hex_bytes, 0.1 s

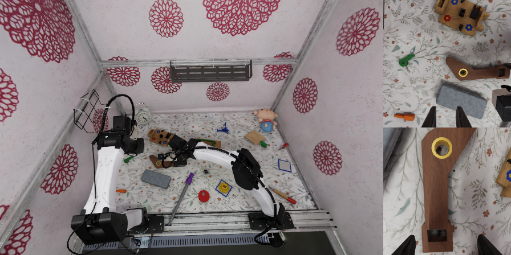R -100 806 443, -37 89 28, -10 -33 94, 61. L -266 637 413, -1 89 46, 100 0 2, 21. Camera 891, -1 77 64, 100 1 0

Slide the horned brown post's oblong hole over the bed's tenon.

8037FC8028027FF7ED5F5800800800800800800CB5
